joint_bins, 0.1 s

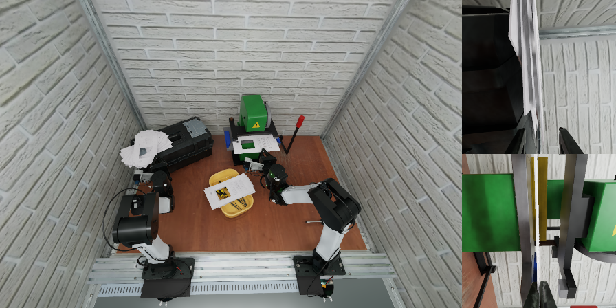R joints 32 107 46 62 26 -90, 462 -107 196, 99 10 1, -1 0 100, 2. L joints 5 95 27 68 -17 -87, 419 395 188, 92 38 -1, 3 -5 100, 30. Camera -105 83 900, 62 -3 -79, -2 -100 3

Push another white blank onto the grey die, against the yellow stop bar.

126 135 137 126 126 128 1 128 130 130 128 127 129 82
